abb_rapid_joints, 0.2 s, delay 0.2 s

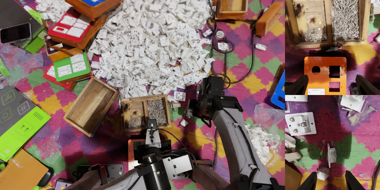R joints -8 82 53 -55 1 7, 246 -228 75, 8 -3 -100, -26 -97 0, 49. L joints -76 79 61 -66 -20 -75, 123 -25 134, 37 0 -93, 0 -100 0, 82. Camera 149 7 769, 25 -1 -97, -4 -100 0
T_ROB_R: MoveAbsJ [-8.2,82.2,52.7,-54.9,1.4,7.2], vmax, fine, tool0;
T_ROB_R: g_MoveTo 49.4;
T_ROB_L: MoveAbsJ [-75.6,78.6,60.7,-65.6,-20.3,-74.7], vmax, fine, tool0;
T_ROB_L: g_MoveTo 82.3;

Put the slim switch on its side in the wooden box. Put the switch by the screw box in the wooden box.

T_ROB_R: MoveAbsJ [-8.2,82.2,52.7,-54.9,1.4,7.3], vmax, fine, tool0;
T_ROB_R: g_MoveTo 48.5;
T_ROB_L: MoveAbsJ [-76.8,80.4,57.4,-61.5,-22.6,-77.5], vmax, fine, tool0;
T_ROB_L: g_MoveTo 81.6;
